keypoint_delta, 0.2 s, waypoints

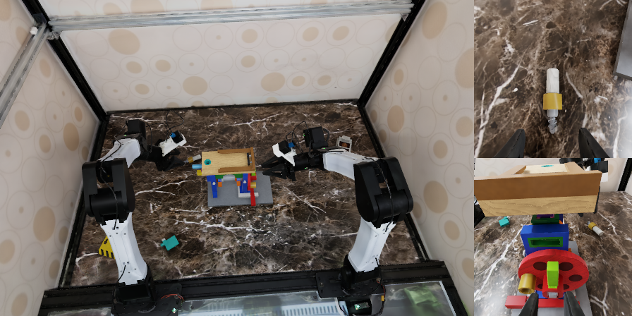R 97 802 473, -96 26 -8, -6 6 100, 22. L -219 877 565, 64 71 30, 42 0 -91, 49. Camera 927, 0 84 54, 100 0 0

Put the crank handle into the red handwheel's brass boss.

R500500500 L506507503502500495498500503
